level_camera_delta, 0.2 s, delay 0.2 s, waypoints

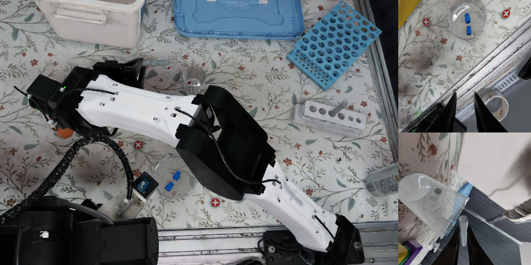R -54 602 364, 42 34 84, -27 -84 47, 12. L -76 598 39, 16 97 19, 76 0 -65, 28. Camera 694, 11 93 35, 99 -11 0

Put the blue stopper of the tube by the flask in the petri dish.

R504493496499499495488 L500499500499501500501
